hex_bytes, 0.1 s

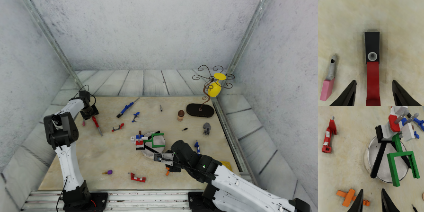R 33 653 224, -56 73 39, 14 -38 91, 28. L -500 761 566, -19 95 27, 80 -1 60, 51. Camera 792, 0 75 66, 100 0 0

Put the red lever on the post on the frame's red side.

800800800800800800B68800800800800800800789
